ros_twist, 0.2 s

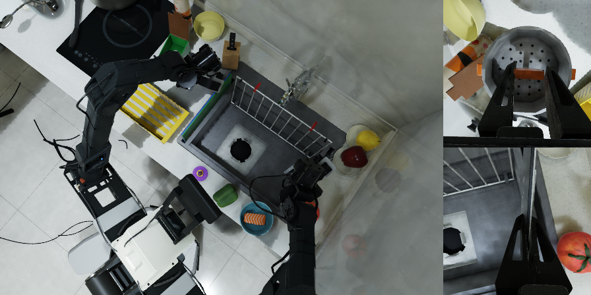R 487 -129 380, 61 0 -79, -1 -100 -1, 3. L 424 367 361, 33 41 -85, -82 -32 -47, 24. Camera 218 -44 1320, 12 15 -98, 78 -62 0

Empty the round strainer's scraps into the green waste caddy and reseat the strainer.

right_twist: {linear: {x: 0.000, y: 0.000, z: 0.000}, angular: {x: 0.00, y: 0.00, z: 0.00}}
right_gripper: {position: 0.000}
left_twist: {linear: {x: -0.007, y: -0.269, z: -0.037}, angular: {x: -1.03, y: -0.38, z: 0.31}}
left_gripper: {position: 0.000}
